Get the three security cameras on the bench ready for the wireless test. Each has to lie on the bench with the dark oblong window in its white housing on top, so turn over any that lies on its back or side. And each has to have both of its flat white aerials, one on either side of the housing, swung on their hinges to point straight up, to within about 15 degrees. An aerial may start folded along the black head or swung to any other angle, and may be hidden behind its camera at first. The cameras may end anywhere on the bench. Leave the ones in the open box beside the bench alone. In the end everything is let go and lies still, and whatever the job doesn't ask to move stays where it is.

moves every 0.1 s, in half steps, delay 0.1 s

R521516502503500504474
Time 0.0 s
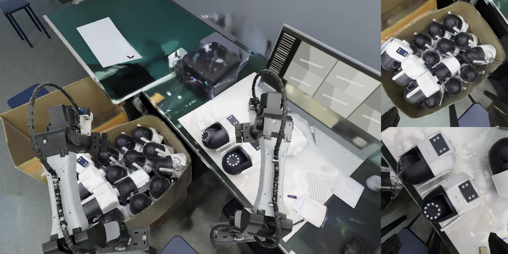C556 R547670359500589546600497505093 L408669351495588548600502508093

R543530502507498507474
R562542502513496512486
R562538506519492515500
R556532513525486515500
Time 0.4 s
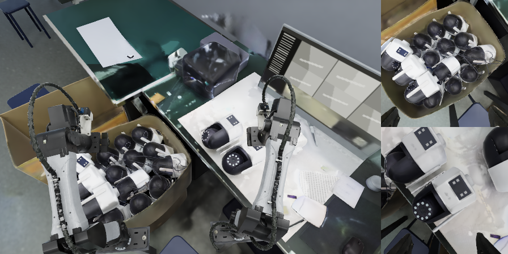C556 R557677358499589545600501500068 L408669351495588548600502508093

R553530518527482515500
R553530518529480515500
R555530520529480515500
R557536521528482517500
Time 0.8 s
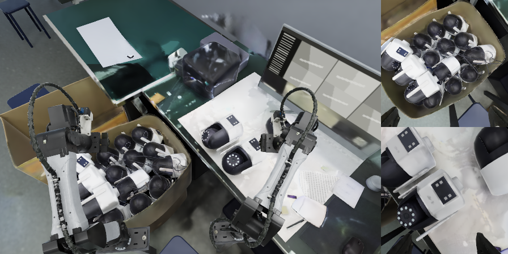C556 R569684357493585553600509500068 L408669351495588548600502508093

R557540521528482517500
R555538520528482517500
R555538518528482517500
R555538518528484517500
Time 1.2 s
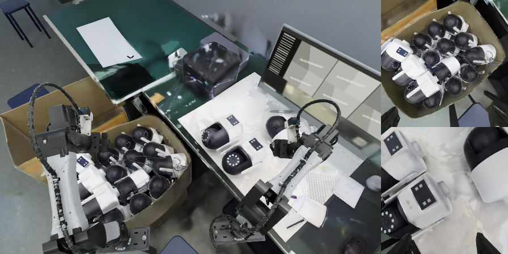C556 R581692358485579560599517503068 L408669351495588548600502508093

R554540516528486519500
R554540514528486519500
R554540514530486518500
R556536515530488518500
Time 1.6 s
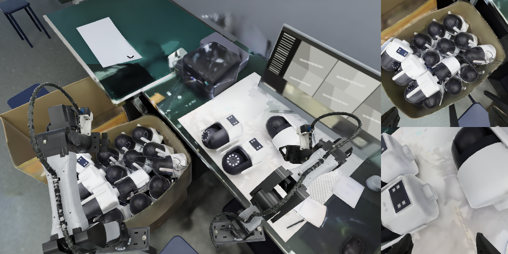C556 R592701358476572566596526507068 L408669351495588548600502508093

R558528517532488516500
R560526516534490518500
R558528515534490518500
R554534514533492522500
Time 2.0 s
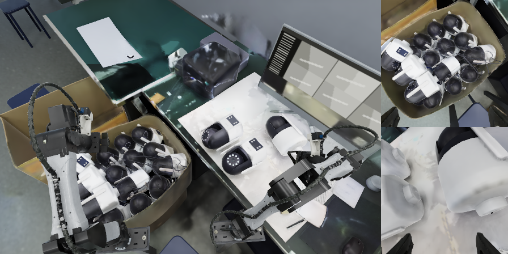C556 R603709359470564571594532512068 L408669351495588548600502508093

R547532513533492524500
R539526513532494526500
R524514509527494523500
R514508509523496522500
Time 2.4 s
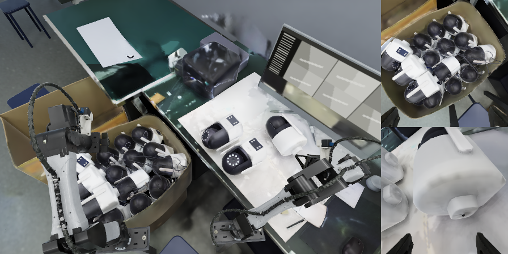C556 R615719361463551577591538519068 L408669351495588548600502508093

R508502509520496520500
R508502509518498521500
R505504505514500520500
R501502504512502520500
